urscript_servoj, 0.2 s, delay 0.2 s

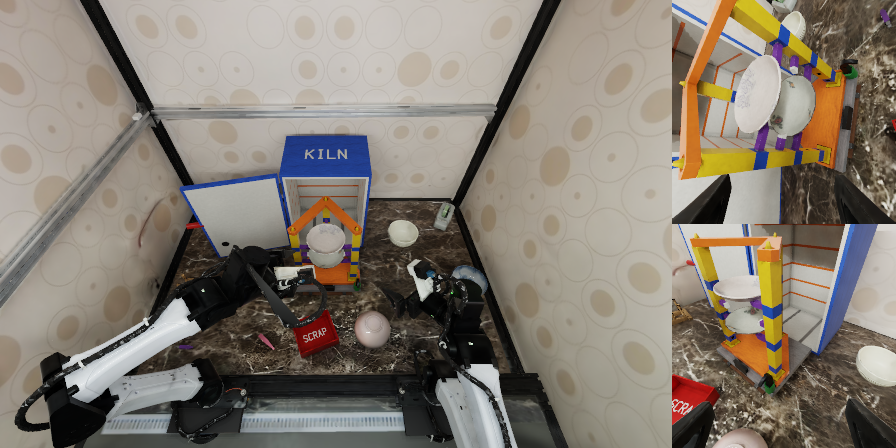R joints -2 25 26 -21 -37 -14, 222 -207 232, 76 60 -26, 62 -78 0, 95. L joints -49 60 54 -28 -10 51, 245 74 267, 67 -51 -54, -69 -16 -71, 74. Camera -145 -36 907, 64 0 -77, -1 -100 0
servoj([-0.0294, 0.4363, 0.4474, -0.3652, -0.6508, -0.2492]) # right
rq_move(1) # right
servoj([-0.8623, 1.0409, 0.9453, -0.4918, -0.1754, 0.8927]) # left
rq_move(56) # left

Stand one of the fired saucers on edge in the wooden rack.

servoj([-0.9441, 1.2579, 1.1951, -0.6783, -0.3336, 1.1254]) # left
rq_move(147) # left
